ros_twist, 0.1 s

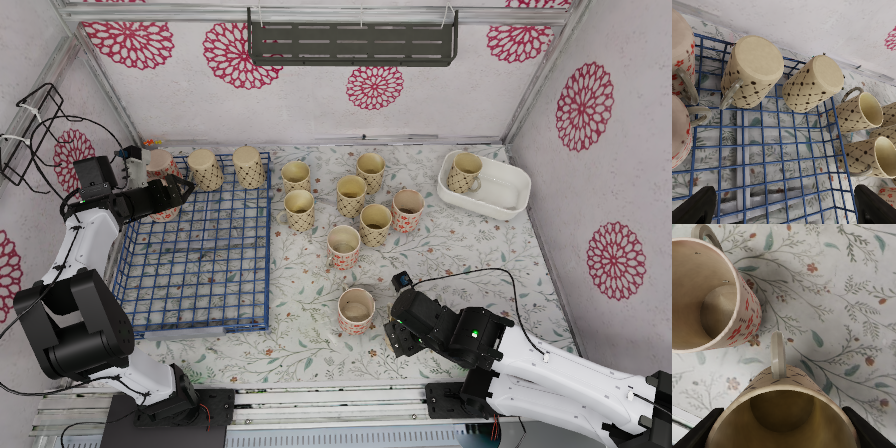R 138 -158 113, 41 21 -89, 42 -91 -3, 77. L 437 351 187, 69 -38 -61, -6 -88 48, 91. Camera -104 0 913, 52 -2 -85, -3 -100 1

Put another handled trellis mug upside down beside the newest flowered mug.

right_twist: {linear: {x: 0.026, y: 0.014, z: 0.103}, angular: {x: 0.33, y: 0.04, z: 0.05}}
right_gripper: {position: 0.036}
left_twist: {linear: {x: -0.014, y: -0.047, z: 0.020}, angular: {x: -0.25, y: 0.06, z: -0.02}}
left_gripper: {position: 0.092}
